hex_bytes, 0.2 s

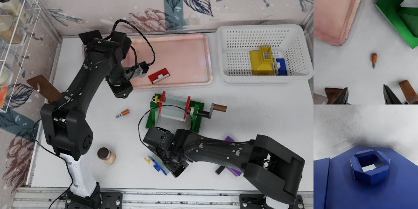R -41 866 160, -24 97 -1, 68 16 -72, 93. L -194 760 396, -6 100 1, 49 3 -87, 51. Camera 905, -8 91 40, 100 8 0

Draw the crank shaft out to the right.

80080080080080080000285C8316DB84886787769B
